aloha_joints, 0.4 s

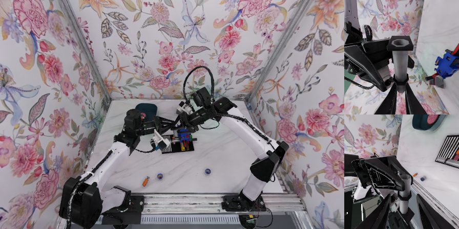R joints 38 102 110 -65 -44 36, 252 45 312, -13 78 -61, 19 -58 -79, 51. L joints -18 70 49 9 54 105, 286 67 309, 30 -95 -12, 6 14 -99, 17. Camera -124 71 882, 63 -1 -77, 0 -100 1
[-0.319, 1.219, 0.857, 0.163, 0.950, 1.838, 0.18, 0.668, 1.788, 1.914, -1.130, -0.762, 0.632, 0.54]

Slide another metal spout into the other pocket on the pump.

[-0.317, 1.220, 0.857, 0.162, 0.949, 1.838, 0.00, 0.662, 1.788, 1.901, -1.120, -0.766, 0.626, 0.00]
